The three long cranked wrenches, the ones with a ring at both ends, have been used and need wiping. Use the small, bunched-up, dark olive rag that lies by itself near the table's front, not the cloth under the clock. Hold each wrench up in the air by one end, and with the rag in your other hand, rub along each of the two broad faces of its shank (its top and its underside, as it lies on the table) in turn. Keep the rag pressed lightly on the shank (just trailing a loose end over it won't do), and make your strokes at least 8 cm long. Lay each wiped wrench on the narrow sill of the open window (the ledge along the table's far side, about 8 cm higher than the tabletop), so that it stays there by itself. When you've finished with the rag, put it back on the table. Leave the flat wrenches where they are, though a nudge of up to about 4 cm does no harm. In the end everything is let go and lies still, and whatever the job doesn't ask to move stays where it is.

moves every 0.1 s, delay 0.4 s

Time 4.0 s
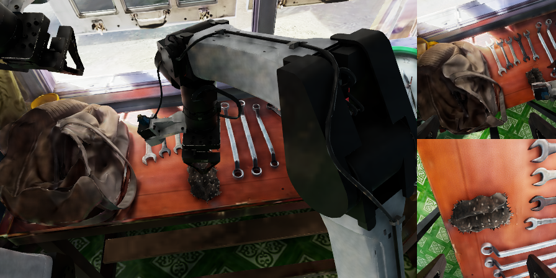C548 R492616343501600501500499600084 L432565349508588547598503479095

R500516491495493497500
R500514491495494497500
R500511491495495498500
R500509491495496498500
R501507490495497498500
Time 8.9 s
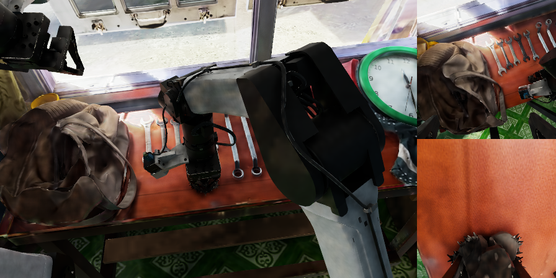C548 R491636341504600496486505599040 L432565349508588547598503479095

R501500500500501500475
R502485499
R504470498501500501490
R505456497501500502490
R509445494502500506490 L510508507500499498493
R511436493505501511490 L521516515499498496493
R513434490506500513490 L528523521499497495500
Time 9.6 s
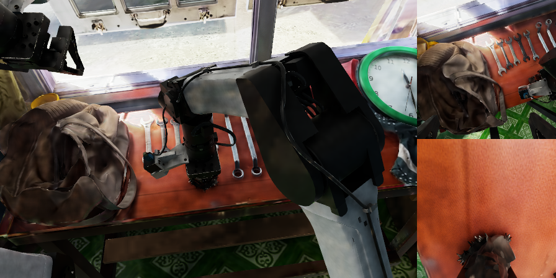C548 R491636341504600496486505599025 L432565349508588547598503479095

R519441483505500515490 L529524526500496494493
R521450479504499516490 L528523529501494494493
R522456476504498518490 L528522530502493494500
R520455479506498519490 L528521531503493493493
R518453481507497521490 L528522531503493493493
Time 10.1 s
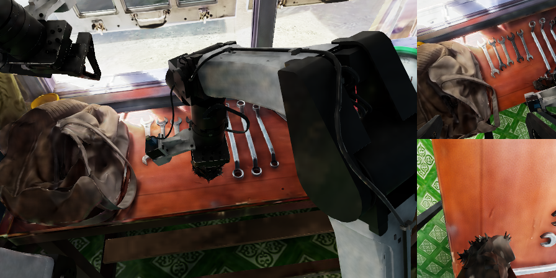C548 R494622339496600498488501599025 L440571352512589545597498478087

R516452482508497521490 L528521531503493493500
R516453480508497521490 L530521531502494493493
R516454477507497521490 L531521531502494493493
R516455475506496521490 L530522530502494493500
R517456474506496521490 L530523530502494493493
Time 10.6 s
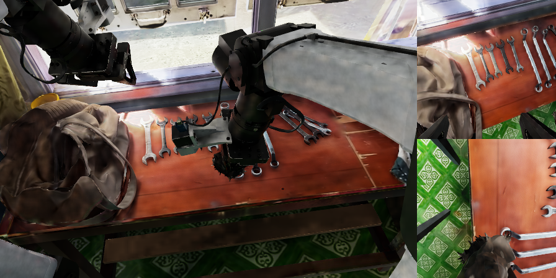C548 R506609330478597502490496599025 L452582360516589543598491482075

R516457472506495520490 L531523530502494493493
R516457470506495520490 L531522530502495493500
R507467476504494515490 L532523529502495493493
R499477481503494511490 L532523529502495493493
R492485487502494507490 L532523528501495493500
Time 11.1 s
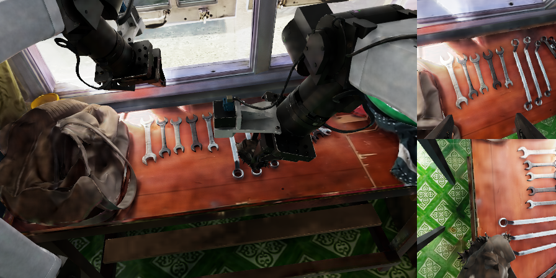C548 R516595324456589510495486599025 L464592370521588543598483486064

R493486491503496505490 L532523528501495492493
R495487493503498504490 L533521529502495492493
R496488494503498503490 L534517531503495492500
R497489495503499503490 L535515532504495491495
R498491497503499502490 L535516532504495490495
